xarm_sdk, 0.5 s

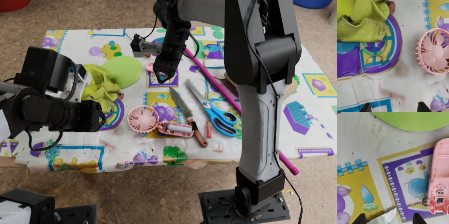R 400 -70 63, 5 18 -98, 92 -39 -2, 51. L 222 126 96, 40 -30 -87, -21 -95 23, 51. Camera -84 0 556, 56 -11 -82, -12 -99 6
right.set_servo_cartesian([399.7, -70.0, 62.9, -178.6, -10.6, 67.0])
right.set_gripper_position(457)
left.set_servo_cartesian([221.7, 126.2, 95.9, 165.0, -26.2, -5.8])
left.set_gripper_position(454)

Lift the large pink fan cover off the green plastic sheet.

right.set_servo_cartesian([476.0, -57.8, 64.7, -179.4, -19.1, 65.5])
right.set_gripper_position(537)
left.set_servo_cartesian([201.4, 84.1, 105.6, 160.5, -33.3, -15.8])
left.set_gripper_position(500)
